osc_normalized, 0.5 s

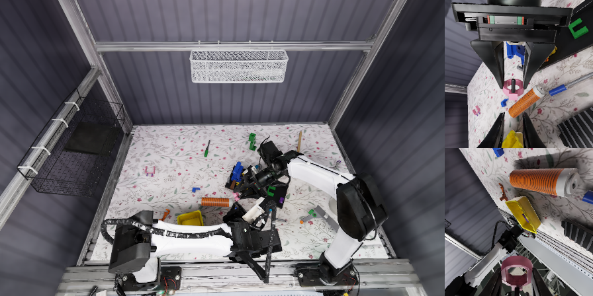R 246 -9 151, -27 81 -52, -39 -58 -72, 34. L 182 3 174, 88 0 -47, -38 -59 -71, 21. Camera -123 62 872, 63 -1 -78, -2 -100 0

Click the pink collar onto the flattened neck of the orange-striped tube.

[-0.002, -0.001, -0.001, 0.000, 0.000, 0.000, 1.00, -0.001, -0.003, 0.004, 0.000, 0.000, 0.000, 0.57]
